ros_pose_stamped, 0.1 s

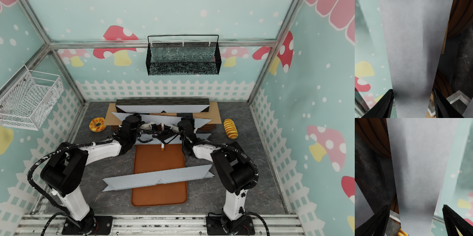R 467 -126 118, 91 1 -42, 42 -5 91, 79. L 477 141 138, 92 3 -40, -40 7 -91, 59. Camera -119 -75 894, 63 0 -78, 0 -100 0
right_pose: {position: {x: 0.4670, y: -0.1260, z: 0.1183}, orientation: {x: 0.608, y: 0.582, z: 0.393, w: 0.370}}
right_gripper: {position: 0.0791}
left_pose: {position: {x: 0.4765, y: 0.1412, z: 0.1384}, orientation: {x: -0.577, y: 0.605, z: -0.365, w: 0.410}}
left_gripper: {position: 0.0591}

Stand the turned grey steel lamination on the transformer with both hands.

right_pose: {position: {x: 0.4707, y: -0.1253, z: 0.1261}, orientation: {x: 0.610, y: 0.565, z: 0.410, w: 0.374}}
right_gripper: {position: 0.0798}
left_pose: {position: {x: 0.4765, y: 0.1412, z: 0.1383}, orientation: {x: -0.577, y: 0.605, z: -0.364, w: 0.410}}
left_gripper: {position: 0.0544}
